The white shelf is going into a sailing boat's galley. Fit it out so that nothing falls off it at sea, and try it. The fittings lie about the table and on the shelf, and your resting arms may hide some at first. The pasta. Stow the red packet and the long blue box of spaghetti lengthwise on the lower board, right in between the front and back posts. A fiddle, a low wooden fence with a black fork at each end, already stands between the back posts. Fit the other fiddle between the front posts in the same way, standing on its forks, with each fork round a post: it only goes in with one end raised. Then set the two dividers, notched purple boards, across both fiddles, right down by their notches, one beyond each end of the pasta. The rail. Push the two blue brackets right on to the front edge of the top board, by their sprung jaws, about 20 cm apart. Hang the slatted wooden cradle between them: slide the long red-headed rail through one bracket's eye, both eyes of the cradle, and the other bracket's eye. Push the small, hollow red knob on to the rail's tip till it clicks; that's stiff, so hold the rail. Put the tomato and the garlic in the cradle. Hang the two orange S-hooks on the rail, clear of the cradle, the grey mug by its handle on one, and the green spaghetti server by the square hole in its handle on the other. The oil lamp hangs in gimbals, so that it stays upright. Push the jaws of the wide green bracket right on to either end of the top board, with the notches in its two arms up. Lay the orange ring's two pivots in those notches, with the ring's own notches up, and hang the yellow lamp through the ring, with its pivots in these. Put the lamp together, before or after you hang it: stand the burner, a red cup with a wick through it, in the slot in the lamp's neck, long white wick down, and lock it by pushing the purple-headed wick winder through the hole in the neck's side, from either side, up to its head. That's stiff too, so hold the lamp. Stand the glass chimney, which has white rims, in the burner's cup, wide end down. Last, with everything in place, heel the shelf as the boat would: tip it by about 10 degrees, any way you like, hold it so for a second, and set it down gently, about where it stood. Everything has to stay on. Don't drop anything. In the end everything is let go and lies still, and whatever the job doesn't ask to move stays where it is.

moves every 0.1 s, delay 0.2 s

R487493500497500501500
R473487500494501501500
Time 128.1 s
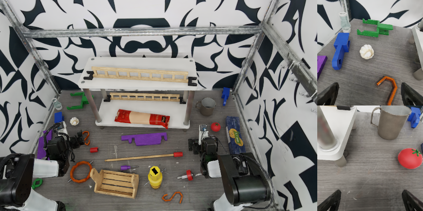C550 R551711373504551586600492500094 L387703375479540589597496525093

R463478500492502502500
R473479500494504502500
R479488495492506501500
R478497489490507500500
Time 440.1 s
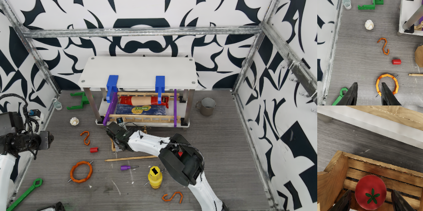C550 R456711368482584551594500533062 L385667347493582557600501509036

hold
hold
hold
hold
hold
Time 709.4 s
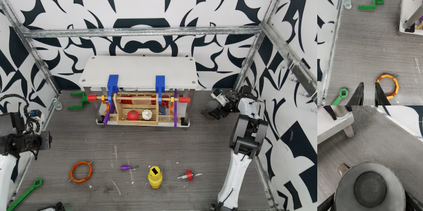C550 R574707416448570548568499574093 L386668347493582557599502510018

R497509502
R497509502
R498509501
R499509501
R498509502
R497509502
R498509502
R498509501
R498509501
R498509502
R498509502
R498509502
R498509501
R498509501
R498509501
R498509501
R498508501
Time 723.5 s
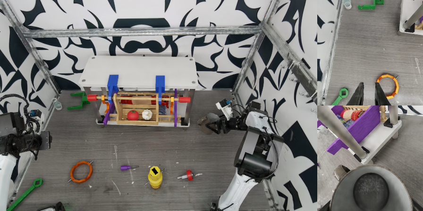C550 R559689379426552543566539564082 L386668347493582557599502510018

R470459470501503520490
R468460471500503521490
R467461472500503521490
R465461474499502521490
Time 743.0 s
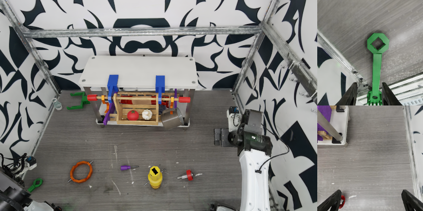C550 R567668350501581559600500499093 L351708311497600502583504445038

R501496492498504500500 L502500498
R500496493499503501500
R500497493499503501500
R500497493499503501500
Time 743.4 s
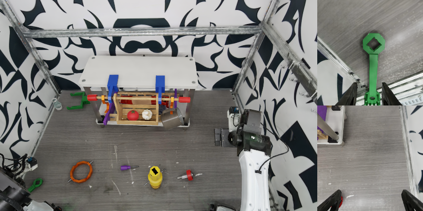C550 R568668350504581558600498497093 L352708310498600501583503445038

R500497493498503501500
R500498493498502501500
R500498493498502501500
R500498494498502501500
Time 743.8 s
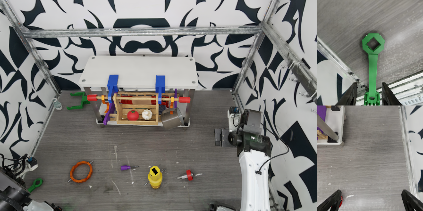C550 R568668350504581558600497497093 L352708310498600501583502445038

R500498494498502501500
R500498494498502501500
R500498494498502501500
R500498494498502501500
R500498494
R500498496
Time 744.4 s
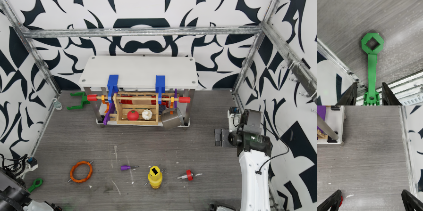C550 R568668349504582558600498497093 L352708310498600501583502445038

R500499497
R500499498
hold
hold
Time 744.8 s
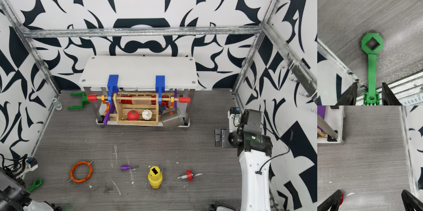C550 R568668349504582557600498496093 L352708310498600501583502445038

hold
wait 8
L501509498500499500500
L503516497
L502518497
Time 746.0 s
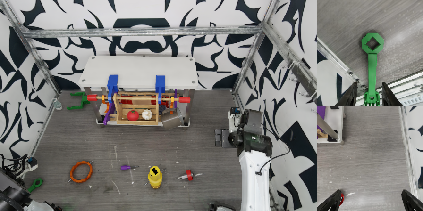C550 R568667348504582557600498495093 L352708310498600501583502445038

L498516501
L494513503502499503500
L493513504
L494510504
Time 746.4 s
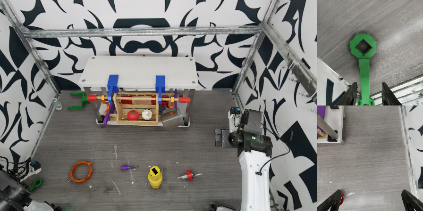C550 R568667348504582557600498495093 L355714308499600500584501445038

L494510504
L495511503
L497513502
L497513502
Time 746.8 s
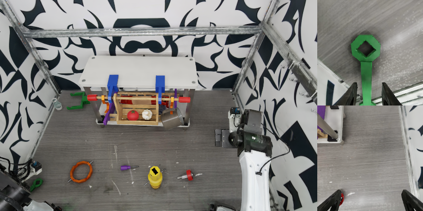C550 R568667348504582557600498495093 L354716308498600501584503445038

L496511503
L496508503
L496506503500500500500
L498505502
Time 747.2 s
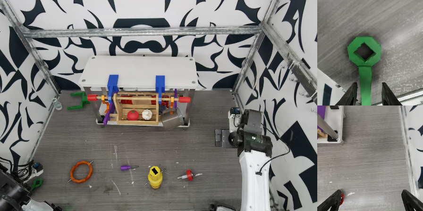C550 R568667348504582557600498495093 L354718308498600501584503445038

L498505502
L498504502
L498504502
L498504502
L498504502
L498504502
L498503502
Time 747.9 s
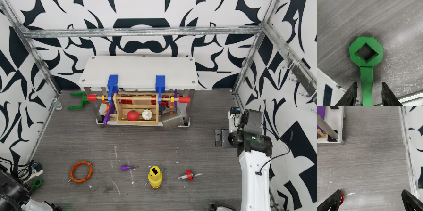C550 R568667348504582557600498495093 L354719308498600501584503445038

L498501502
L498500502
hold
hold
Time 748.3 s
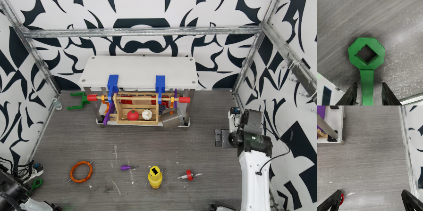C550 R568667348504582557600498495093 L353720309498600501584502445038

hold
L500499501500500500463
L500499501500500500463
L500499500500500500485
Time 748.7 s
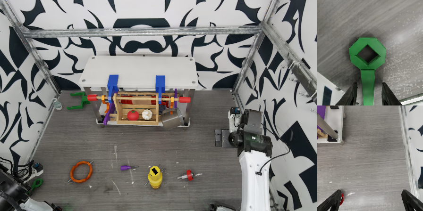C550 R568667348504582557600498495093 L353720309498600501584502445016

L500499500500500500485
L500499500500500500485
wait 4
L500483500
L500466500
L508452505504499499490
L517445508507498499490
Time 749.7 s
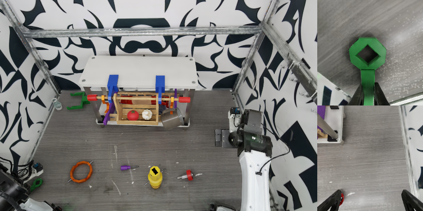C550 R568667348504582557600498495093 L353717309499600501584501445016

L534457510510496495490
L545470514513495492490
L548479517515494490490
L548482519516493490490
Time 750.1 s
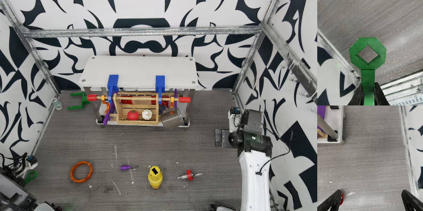C550 R568667348504582557600498495093 L357702312496599510584509447016

L548483519517492489490
L546483520517492489490
L545483521518492490490
L544482522518491490490
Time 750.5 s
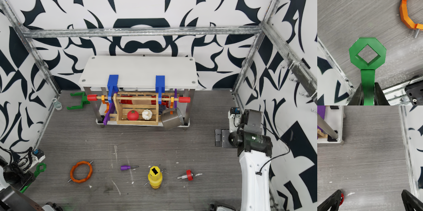C550 R568667348504582557600498495093 L370696318501597525587512452016

L544482522518491490490
L542481523518491489490
L541481523518490489490
L538481525518490490490
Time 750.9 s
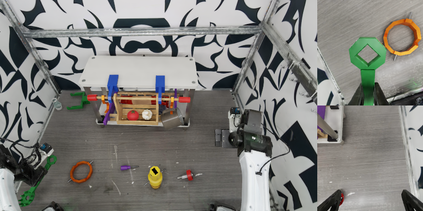C550 R568667348504582557600498495093 L384690323505591540590514458016

L536479527519489490490
L534478528520488490490
L530477528520487491490
L529476529520486492490
